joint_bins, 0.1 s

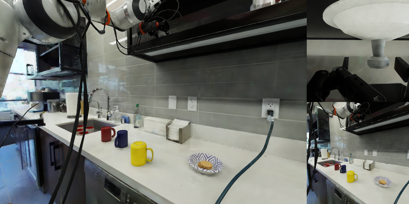R joints 1 15 11 -57 -9 143 7, 785 108 718, 93 11 -36, -11 99 0, 76. Camera 109 -429 359, 73 67 -9, 68 -74 0

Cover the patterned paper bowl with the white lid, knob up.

128 128 128 128 128 128 128 218
